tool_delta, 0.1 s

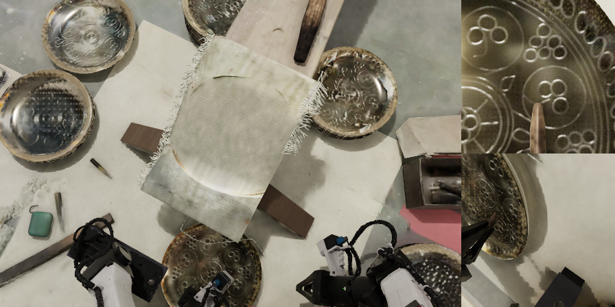R 165 904 -104, -61 79 -6, 78 59 -22, 22. L -29 999 -129, 51 81 30, 72 -21 -67, 10. Camera 1039, 0 98 22, 100 0 0

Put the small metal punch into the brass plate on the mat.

R500500500500500500501 L492498512499500499490
